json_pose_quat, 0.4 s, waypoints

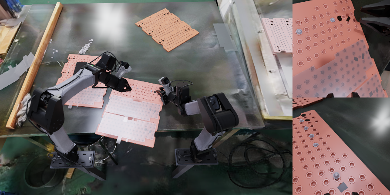R 356 -141 73, 68 60 -43, 66 -75 0, 24. L 320 33 150, 8 -64 -76, -57 -66 49, 20. Camera -194 -45 932, 51 -2 -86, -2 -100 1
{"right": {"position": [0.356, -0.141, 0.073], "rotation": [0.189, -0.790, -0.300, -0.501], "gripper": 0.024}, "left": {"position": [0.320, 0.033, 0.150], "rotation": [0.314, 0.900, -0.269, 0.140], "gripper": 0.020}}

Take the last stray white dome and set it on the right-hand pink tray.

{"right": {"position": [0.338, -0.151, 0.082], "rotation": [0.185, -0.782, -0.312, -0.507]}, "left": {"position": [0.321, 0.033, 0.165], "rotation": [0.321, 0.893, -0.275, 0.153]}}
